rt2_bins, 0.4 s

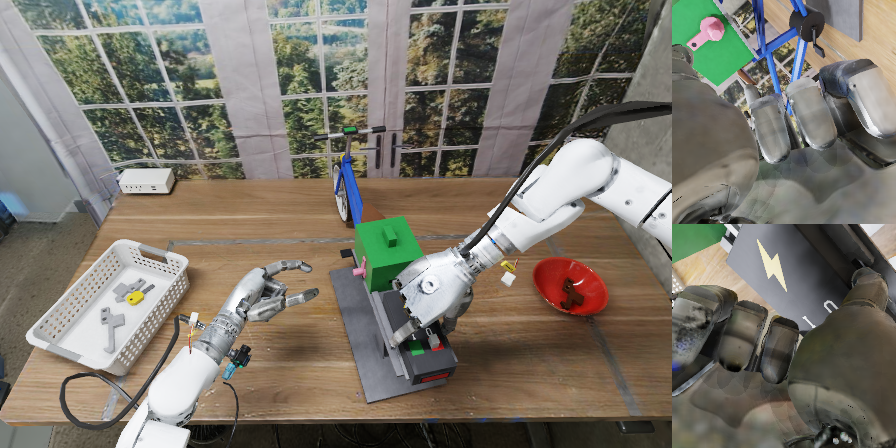R 410 -86 217, 18 5 -98, 27 -96 0, 68, tips -46 -127 240, -45 -212 240, -11 -149 138, 9 -149 135, 27 -154 126. L 498 111 215, 24 -96 -16, 93 28 -26, 57, tips -60 134 235, -59 201 235, -27 152 133, -6 155 129, 17 164 122. Camera 30 38 850, 70 4 -71, 5 -100 0

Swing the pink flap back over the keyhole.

0 146 133 128 128 129 128 189 128 128 128 128 128 128 128 128 128 128 128 128 128 128 128 128 128 128 128 128 128 94 128 128 128 128 128 128 128 128 128 128 128 128 128 128 128
